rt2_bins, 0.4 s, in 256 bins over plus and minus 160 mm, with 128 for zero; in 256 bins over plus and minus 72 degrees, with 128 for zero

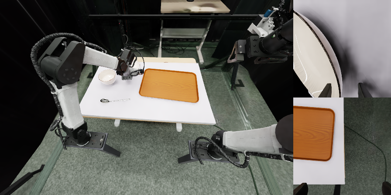R 277 -356 297, 44 1 -90, 1 -100 0, 94. L 458 174 28, 60 11 -80, -79 -12 -61, 34. Camera -97 -29 559, 56 8 -82, 9 -100 -3

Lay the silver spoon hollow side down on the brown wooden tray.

0 128 128 128 128 128 128 0 57 142 141 129 155 131 161
